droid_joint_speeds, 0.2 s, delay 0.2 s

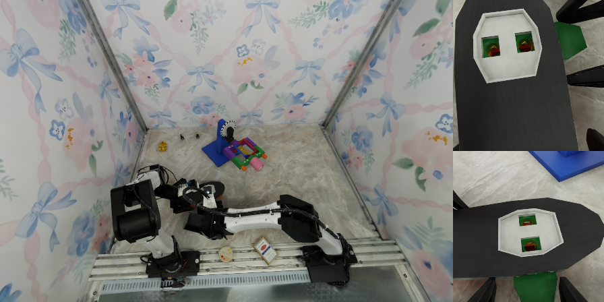R joints 80 131 97 -32 52 61, 215 167 74, 81 11 -58, 13 -99 -1, 55. L joints 14 93 47 -50 40 98, 244 253 56, 7 -66 -75, -99 -13 2, 93. Camera -123 113 859, 62 -3 -78, -5 -100 1

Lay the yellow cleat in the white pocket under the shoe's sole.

[0.20, -0.25, -0.29, 0.17, 0.12, -0.08, 0.40, 0.19, 0.02, 0.48, -0.56, -0.12, 0.06, 0.37]
